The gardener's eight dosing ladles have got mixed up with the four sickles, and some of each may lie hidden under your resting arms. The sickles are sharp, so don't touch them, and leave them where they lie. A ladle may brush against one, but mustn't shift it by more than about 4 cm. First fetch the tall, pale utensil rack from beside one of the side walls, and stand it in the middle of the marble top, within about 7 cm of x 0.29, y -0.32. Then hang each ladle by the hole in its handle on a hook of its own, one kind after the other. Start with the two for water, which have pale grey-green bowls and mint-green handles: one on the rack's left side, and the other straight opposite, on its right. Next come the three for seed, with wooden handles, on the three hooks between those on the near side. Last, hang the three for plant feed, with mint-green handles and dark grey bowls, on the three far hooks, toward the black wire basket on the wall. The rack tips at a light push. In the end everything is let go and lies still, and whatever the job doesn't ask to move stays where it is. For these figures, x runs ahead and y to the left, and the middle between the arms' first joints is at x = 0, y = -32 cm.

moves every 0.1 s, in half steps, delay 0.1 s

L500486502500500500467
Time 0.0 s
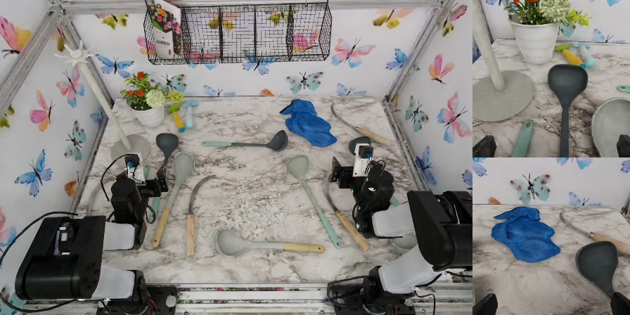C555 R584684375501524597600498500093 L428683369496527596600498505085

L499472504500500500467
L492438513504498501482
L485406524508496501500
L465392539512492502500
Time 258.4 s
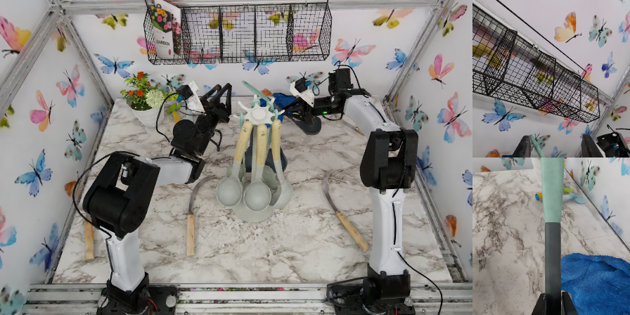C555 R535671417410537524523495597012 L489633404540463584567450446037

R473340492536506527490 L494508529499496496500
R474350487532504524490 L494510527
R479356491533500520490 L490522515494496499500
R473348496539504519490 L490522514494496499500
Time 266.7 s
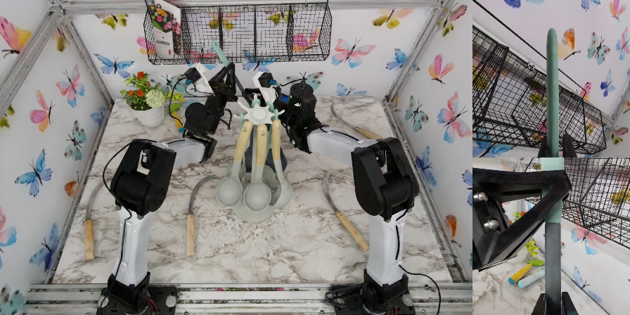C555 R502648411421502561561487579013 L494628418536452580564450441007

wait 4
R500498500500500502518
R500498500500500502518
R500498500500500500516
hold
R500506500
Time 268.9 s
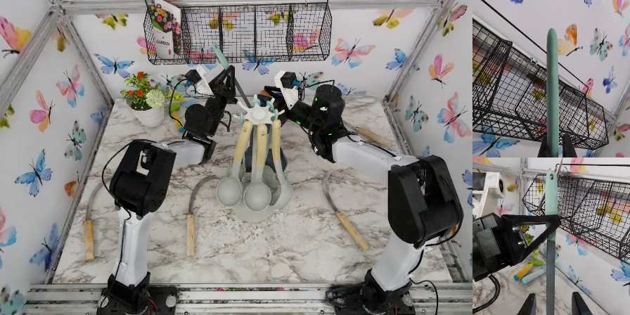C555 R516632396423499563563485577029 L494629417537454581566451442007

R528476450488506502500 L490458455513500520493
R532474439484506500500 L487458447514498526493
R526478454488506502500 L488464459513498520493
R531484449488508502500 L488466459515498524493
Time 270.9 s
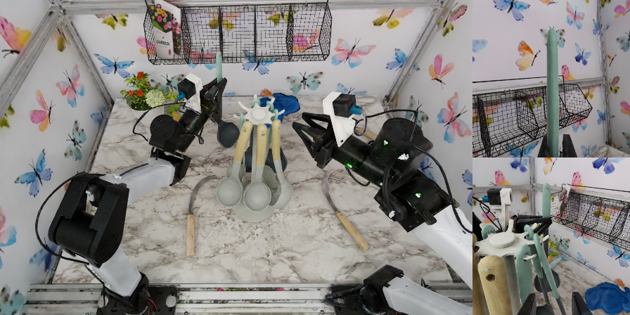C555 R529610346428505570569496572029 L490614386559457569579510439007

R483534452481506493500 L499498430522498531493
R480532454483504494500 L499504432520500532493
R487520463487508496500 L505502433520500528493
R493510481492510499500 L512510442517500524493
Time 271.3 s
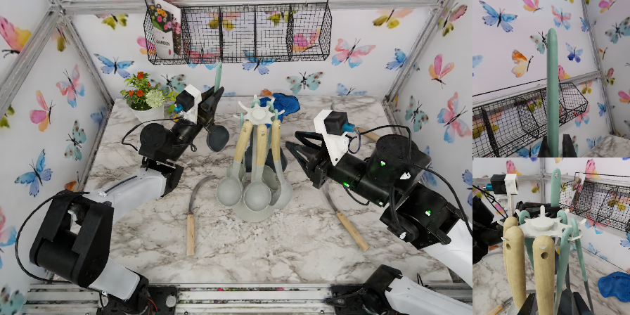C555 R525614337428513568568499573029 L489612376564458565577527442007

R492508485492510499500 L515526449513500522493
R492504489494508499500 L514526458511500519493
R499500496496508501500 L514522466508500513493
R502500502498508500500 L512516472507500509493
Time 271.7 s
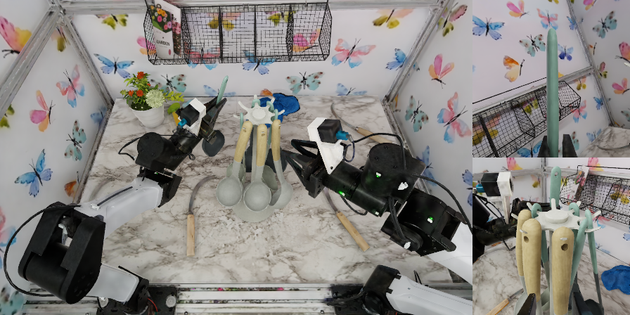C555 R523615335429515568569500572029 L491616370568461563574535442007

R505502505498508500500 L511514476505500505493
R503502504 L507512481505498503493
L506508481505498503493
L506504481506496501493
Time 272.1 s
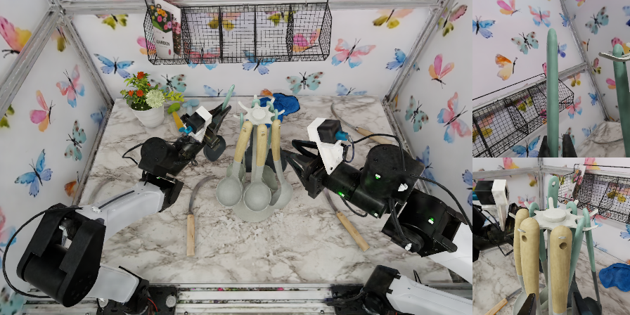C555 R524615335430516570571500571029 L494619368570463562572536441007

L500500482506496501493
L496498486506496499493
L492494489508494499493
L493492491508494499493
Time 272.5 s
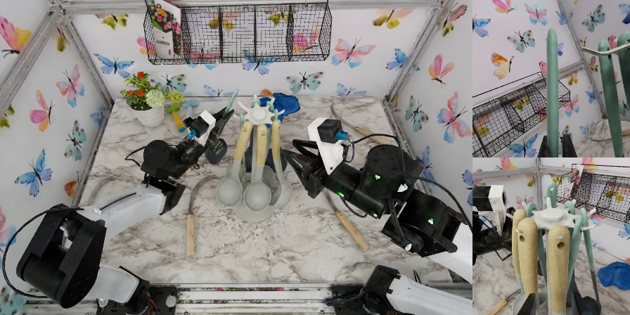C555 R524615335431516570571500570029 L495620368570464562572537441007

L493492491506496499493
L493492491506496499493
L493492493506498499493
L495494495
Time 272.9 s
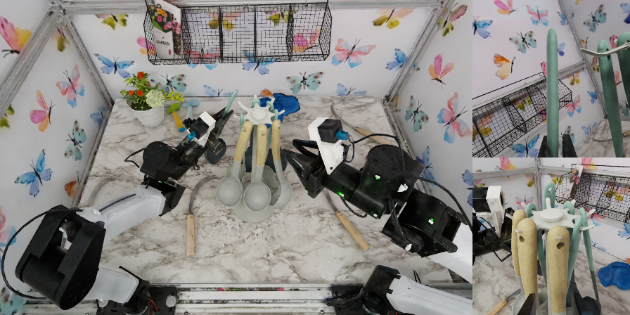C555 R524615335431516570571500570029 L494619367569462562573538443007

L498496498
hold
hold
hold
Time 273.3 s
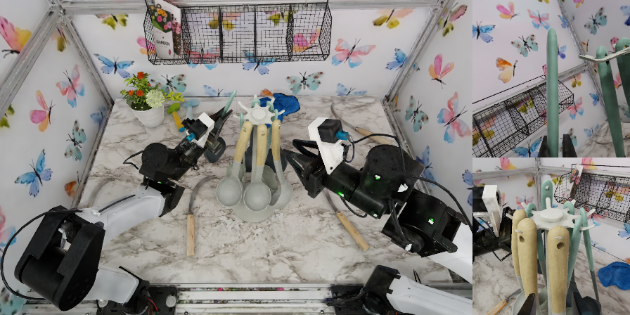C555 R524615335431516570571500570029 L494619366569461562573539443007

L498508498
L497514496498500502493
L497516496
L503510495
L507504493500502502493
L509502491
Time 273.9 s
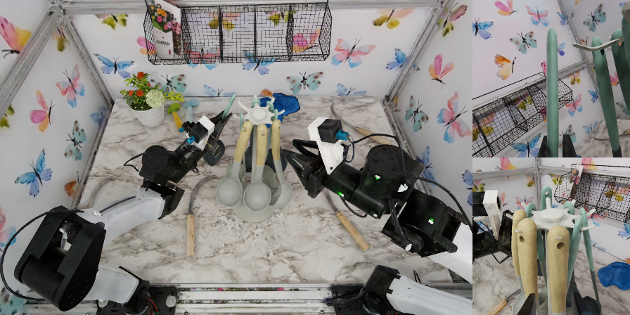C555 R524615335431516570571500570029 L494621366569463562572539443007

L511504490498504502493
L509504495
L506504499
L504506499
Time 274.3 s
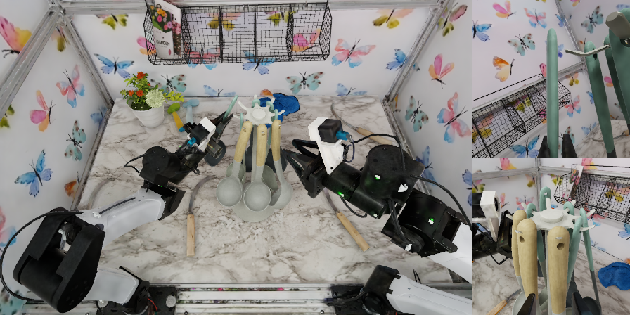C555 R524615335431516571571500570029 L494620365570462561572539443007

L504506499
L504506501
L504508501
L504508501
L504506499
L504504499
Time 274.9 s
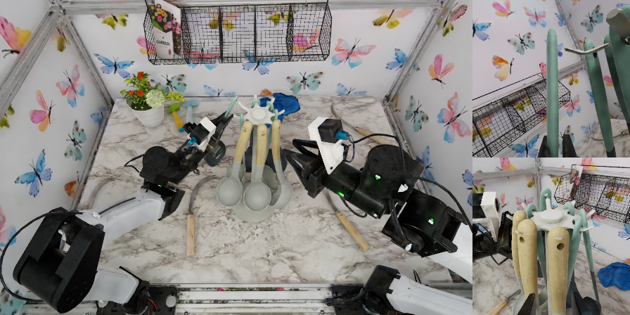C555 R524615335431516571571500570029 L495621365570463562572539442007

hold
hold
hold
hold
